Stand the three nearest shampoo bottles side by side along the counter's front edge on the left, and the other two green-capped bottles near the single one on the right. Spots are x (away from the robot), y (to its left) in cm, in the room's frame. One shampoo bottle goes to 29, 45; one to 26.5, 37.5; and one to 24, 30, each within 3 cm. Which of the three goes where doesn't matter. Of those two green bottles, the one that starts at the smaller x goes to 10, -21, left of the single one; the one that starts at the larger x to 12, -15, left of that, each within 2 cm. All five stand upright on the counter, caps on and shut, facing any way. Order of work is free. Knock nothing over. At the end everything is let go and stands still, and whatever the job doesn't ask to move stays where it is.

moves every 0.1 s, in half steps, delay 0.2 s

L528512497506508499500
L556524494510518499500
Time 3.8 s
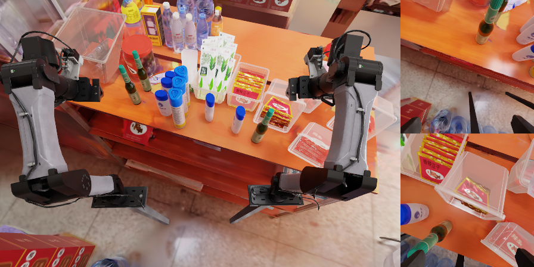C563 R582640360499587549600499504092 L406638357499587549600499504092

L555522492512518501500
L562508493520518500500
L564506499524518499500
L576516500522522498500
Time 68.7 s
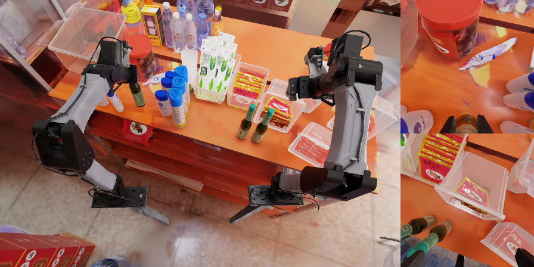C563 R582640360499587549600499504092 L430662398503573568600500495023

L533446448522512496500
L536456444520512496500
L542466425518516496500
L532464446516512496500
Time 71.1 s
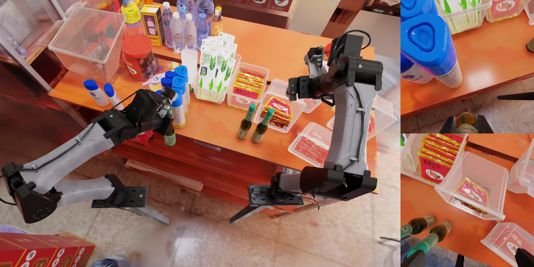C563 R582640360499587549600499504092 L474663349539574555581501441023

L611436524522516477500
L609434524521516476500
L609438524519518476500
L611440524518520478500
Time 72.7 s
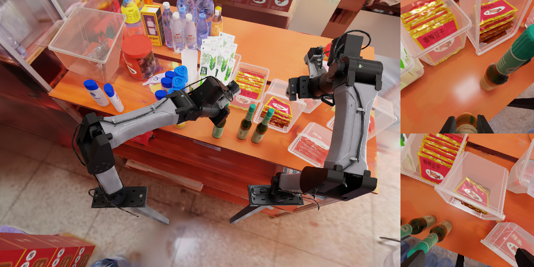C563 R582640360499587549600499504092 L527666359557572540558500418023

L551474510514508478500
L545482507514506478500
L537486504512504481500
L530494503510504483500
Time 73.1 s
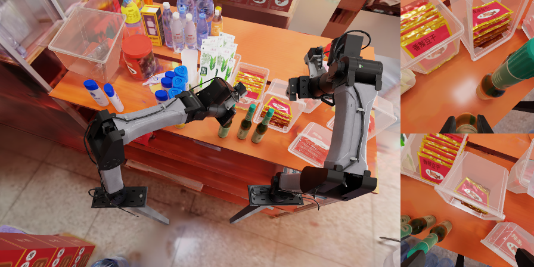C563 R582640360499587549600499504092 L530669360559571539556499417023

L528494501510504485500
L526494501508504485500
L526490501508502485500
L526490501509502487500
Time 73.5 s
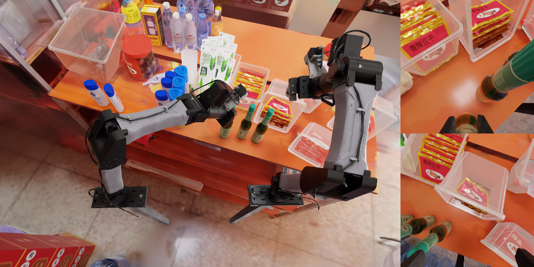C563 R582640360499587549600499504092 L531672361559570539555500417023

L526494501507502489500
L524500499505502489500
L522504500505502491500
L520504498505502491500
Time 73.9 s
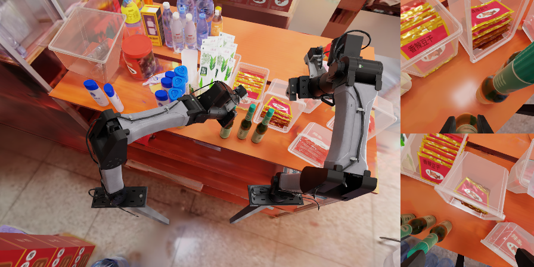C563 R582640360499587549600499504092 L532672361560569540555499417023

L518504496503502494500
L518504496503502494500
L516504496503502494500
L516504496503502494500
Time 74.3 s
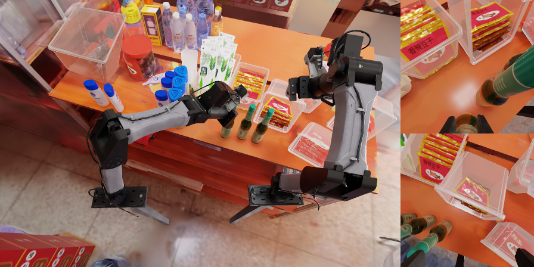C563 R582640360499587549600499504092 L532672361561568540555499417023

L516504496503502494500
L516504496503502494500
L516504496503502494500
L515504494503502494500
L511504495
L506504497
L502504498
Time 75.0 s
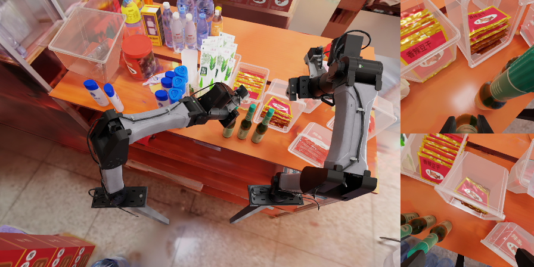C563 R582640360499587549600499504092 L534672361563566540554499416023

L500504498
L500504498
L498504498
L498504498
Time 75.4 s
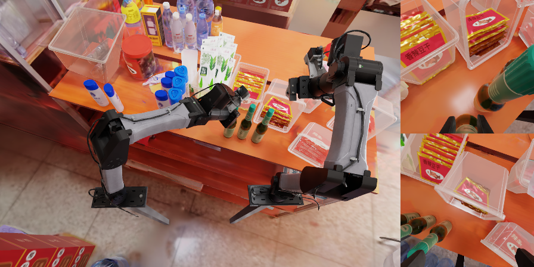C563 R582640360499587549600499504092 L534672361564565541554499416024

L498504498
L498504498
L498504498
L498504498
L498504498
L498504498498500502518
L498504498498500502518
L498506498498500502511
L496508498
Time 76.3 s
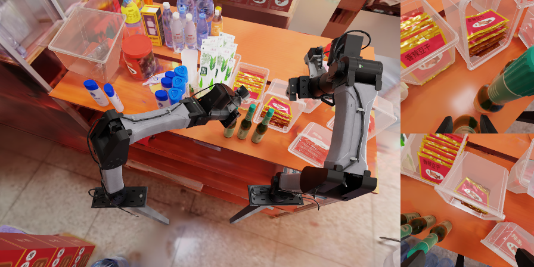C563 R582640360499587549600499504092 L535671361564565541554499416040

L496508496
L494510497
L470494483496500504500
L446476468496500504500
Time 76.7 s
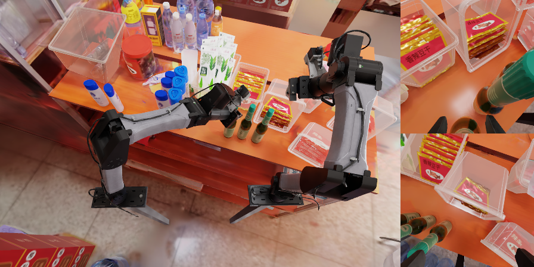C563 R582640360499587549600499504092 L535671361565564541554499416040

L423468456496500504510
L410446454500500500510
L411446455502498498505
L405474460500498500532
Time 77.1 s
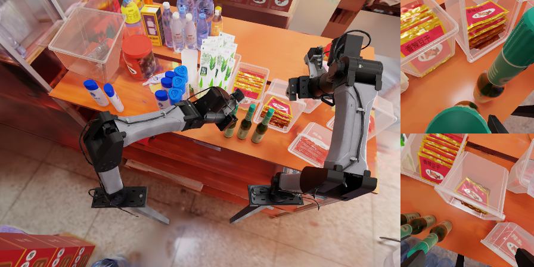C563 R582640360499587549600499504092 L528670357564565541554499416050

L402500465498498502531
L400510469498498502516
L428496484
L430488490504498496500
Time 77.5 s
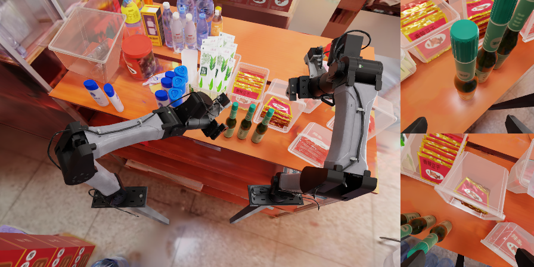C563 R582640360499587549600499504092 L514670349564566540554499416081

L426488488506498495500
L407500482506496495500
L430492488506498497500
L433490493506496495500
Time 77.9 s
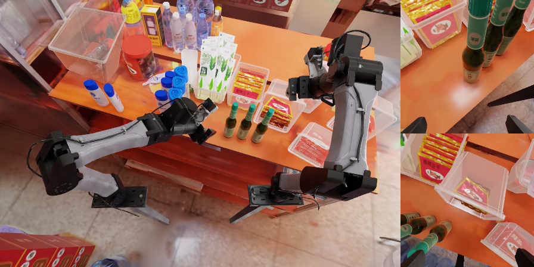C563 R582640360499587549600499504092 L503672346564565542556498417081

L427496494506496495500
L407508492504494498500
L429500492
L434498499504494498500
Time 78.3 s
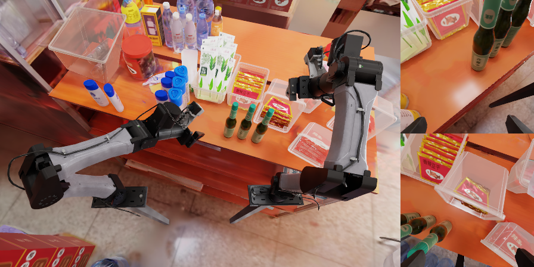C563 R582640360499587549600499504092 L492673345564562545559498419081

L426506504504492500500
L406516508502488500500
L430508506504492500500
L439506513504492500500
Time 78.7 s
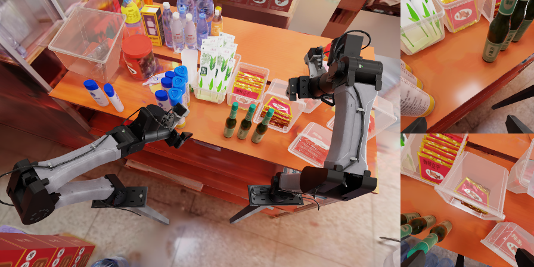C563 R582640360499587549600499504092 L480674347562560550564498423081

L436510523502490500500
L421514535502486498500
L442506524504490498500
L450500524506496497500
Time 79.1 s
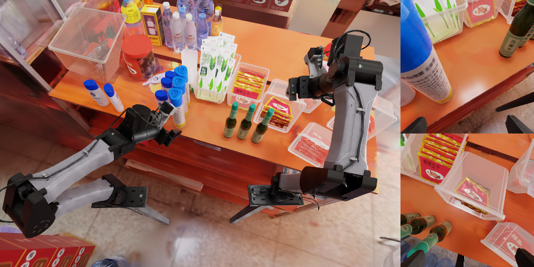C563 R582640360499587549600499504092 L469677352558559556571498429081

L449500530508500495500
L432502542508496495500
L451506528
L461508526504508498500
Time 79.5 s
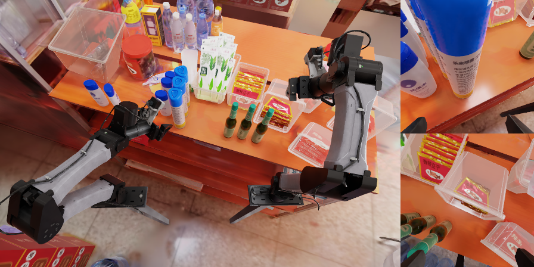C563 R582640360499587549600499504092 L459678359555556562576498435081

L461508530504510498500
L454510537504510498500
L461502532506510497500
L479492528508512497500
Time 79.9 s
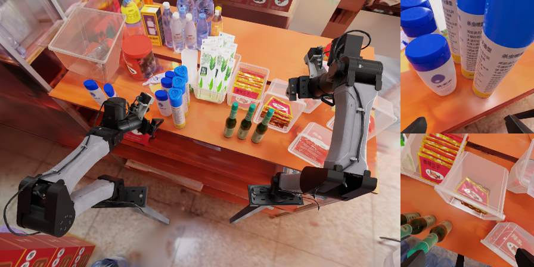C563 R582640360499587549600499504092 L451681365554556563577497436081

L489484529510512497500
L493480529510510497500
L491476529510508497500
L493476525508506497500
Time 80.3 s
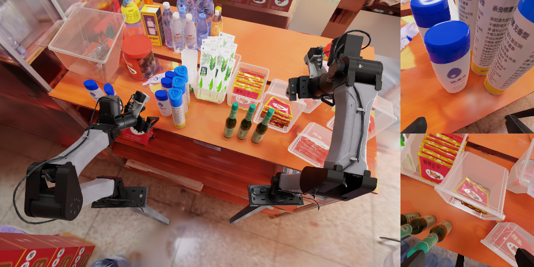C563 R582640360499587549600499504092 L447684369557555561575496434081

L493476525508506499500
L492480523506506499500
L490482523506504499500
L490482519504504498500
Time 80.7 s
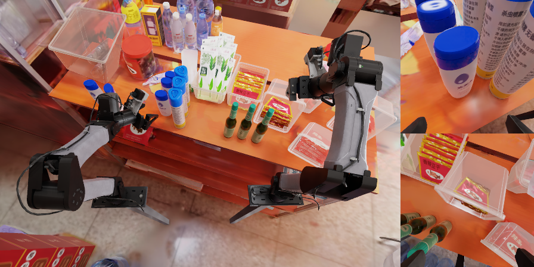C563 R582640360499587549600499504092 L446684372558553561574497432081

L493482513
L495480511
L497480506
L497480506
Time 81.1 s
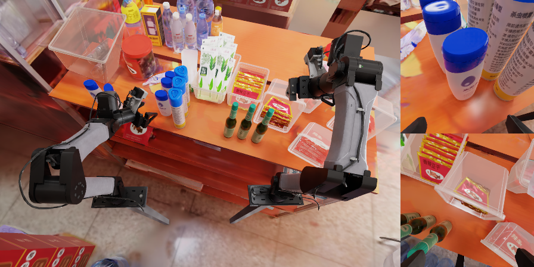C563 R582640360499587549600499504092 L446684374559553561573497432081

L497480506
L497480506
L497482506
L495482507
L496482504
L496482504
L496482504
L494484505
L496484504
L496488502
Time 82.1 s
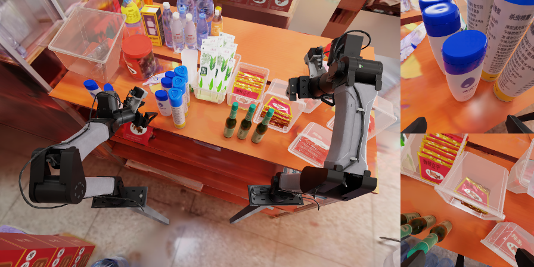C563 R582640360499587549600499504092 L446683374559552562573498432081

L498492500
L498492500
L498492500
L496492500
L496492500
L498494500
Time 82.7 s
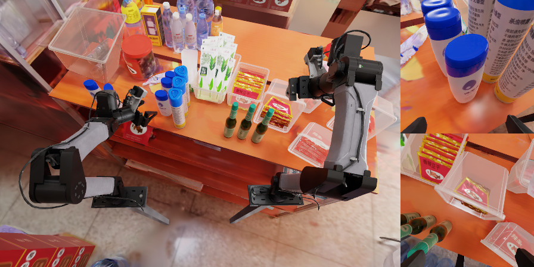C563 R582640360499587549600499504092 L446683375560551562573498431081

hold
hold
hold
L498500496
L498502496
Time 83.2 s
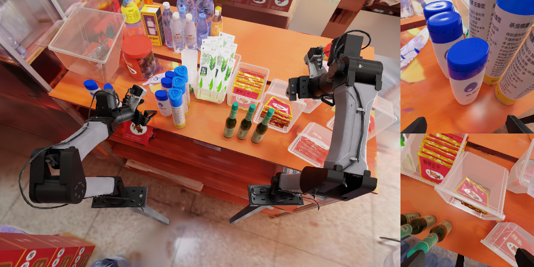C563 R582640360499587549600499504092 L446682375560551562573499431081

L497504494
L499504494
L500504496
L500504496
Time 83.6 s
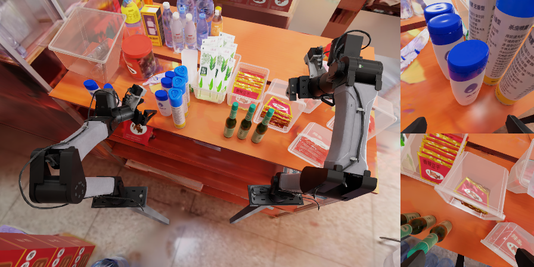C563 R582640360499587549600499504092 L445681375560551562572499431081

L500504496
L515512512
L533520529
L545528547
L551524559
L544516568506490501500
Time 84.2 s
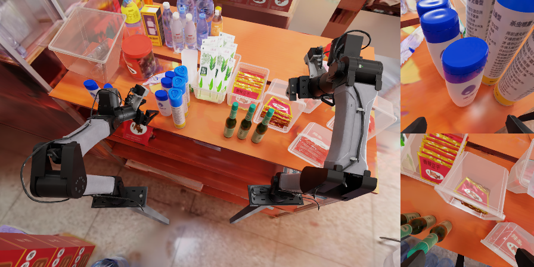C563 R582640360499587549600499504092 L451686378562553557570495428081

L540512570508488501500
L529506561508488501500
L522504552508488501500
L508496537508488501500
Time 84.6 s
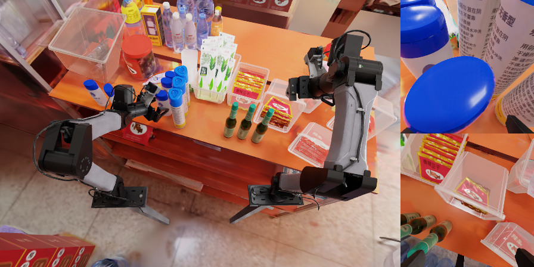C563 R582640360499587549600499504092 L458690385562554557569496428081

L503494526506490499500
L498494518504490500500
L498496514504490500500
L498498514502492502495
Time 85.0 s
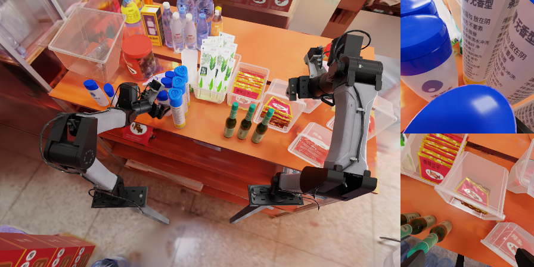C563 R582640360499587549600499504092 L460690388562552559570497429081

L497500512502492502495
L497500510502492502490
L497502510500492502490
L497502510500492502490
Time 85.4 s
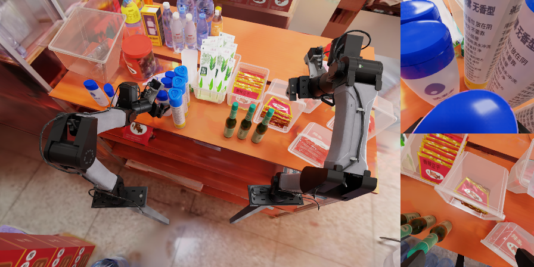C563 R582640360499587549600499504092 L460690388562552559570497429071

L497502510500492502490
L497502508500492502490
L497502508500492502490
L497502508500494500490
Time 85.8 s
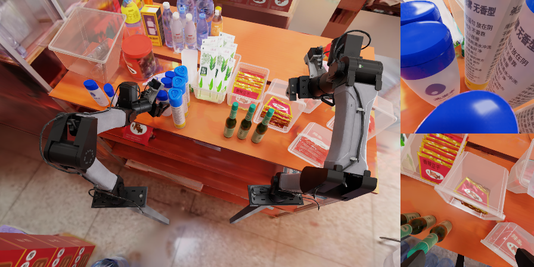C563 R582640360499587549600499504092 L459690388561552560571498429058

L499502506500494500490
L499502506502496500490
L499502506502496500495
L499502506502496500495
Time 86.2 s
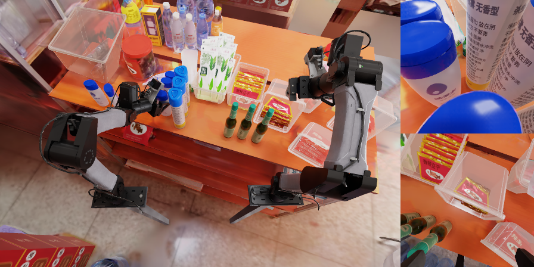C563 R582640360499587549600499504092 L459690389561552560571498430053

L499474506502496500495
L497448506500496500505
L478424500
L461400492
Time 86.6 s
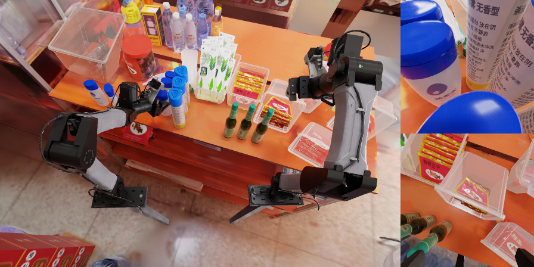C563 R582640360499587549600499504092 L459690389560553559572497430053

L438396489510488499500
L422408488512480499500
L438434487510484499500
L443458490506476499500
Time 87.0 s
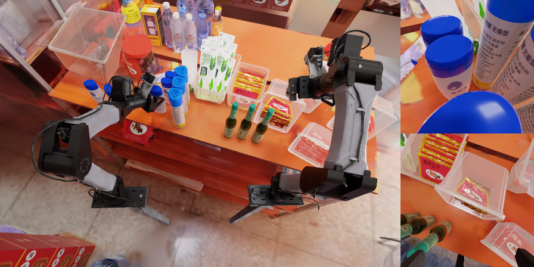C563 R582640360499587549600499504092 L451680389555554563577497436053

L441474492506468499500
L431482495506458499500
L419484499508450497500
L410480508512446499500
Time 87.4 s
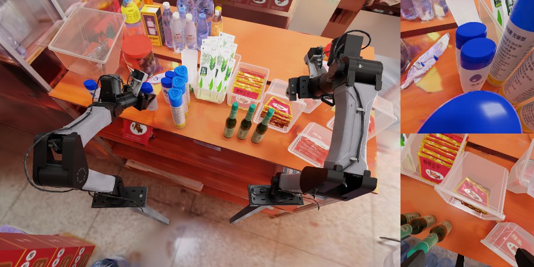C563 R582640360499587549600499504092 L443678387547555569584497446053

L405472514516444498500
L406466520518444500500
L406464520520442500500
L418480519522448502500
